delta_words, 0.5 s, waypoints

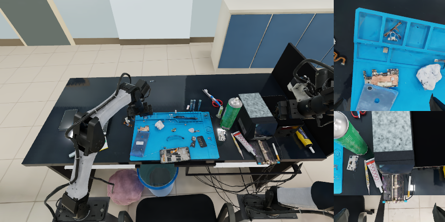R 458 513 406, 1 87 49, 100 -2 2, 92. L -155 729 560, 7 98 17, 98 -10 18, 88. Camera 821, -2 77 64, 100 2 0

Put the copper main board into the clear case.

R right 0 tipaway 0 L right 2 down 47 near 10 tipnear 6 tipleft 1 open 1
